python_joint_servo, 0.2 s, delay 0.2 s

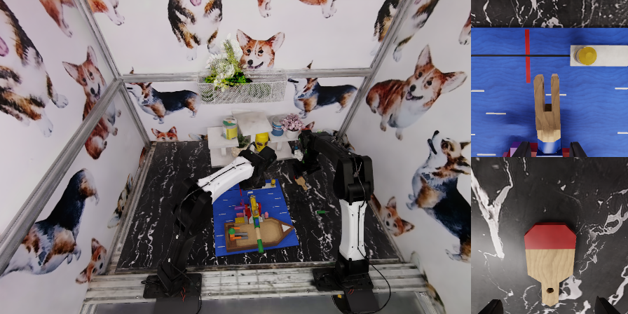R joints 5 129 109 -69 1 -12, 436 -264 59, 0 -1 -100, 31 -95 1, 63. L joints -46 120 108 -66 -13 -50, 339 7 129, 29 3 -96, 11 -99 1, 30. Camera -145 74 863, 66 -1 -75, -3 -100 -2
right.servo_j([0.083, 2.249, 1.896, -1.212, 0.016, -0.207])
right.gripper.move(0.063)
left.servo_j([-0.802, 2.093, 1.883, -1.158, -0.219, -0.878])
left.gripper.move(0.030)

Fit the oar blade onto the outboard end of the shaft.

right.servo_j([0.078, 2.276, 1.822, -1.113, 0.011, -0.212])
right.gripper.move(0.064)
left.gripper.move(0.029)
